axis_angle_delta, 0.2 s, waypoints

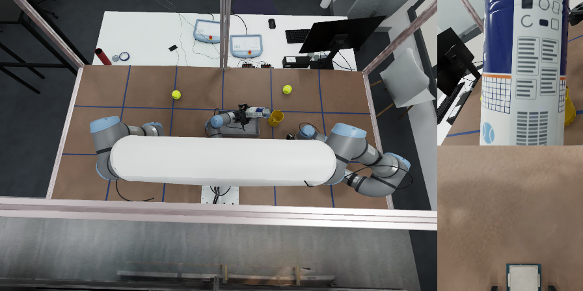R 316 -533 15, 0 1 -100, -77 -63 0, 54. L 498 -211 186, 43 -80 -42, -83 -16 -53, 72. Camera -176 5 1581, 29 1 -96, 2 -100 0

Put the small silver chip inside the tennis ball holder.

right position: 0.0 0.0 -0.3; gripper: 5.4
left gripper: 3.2
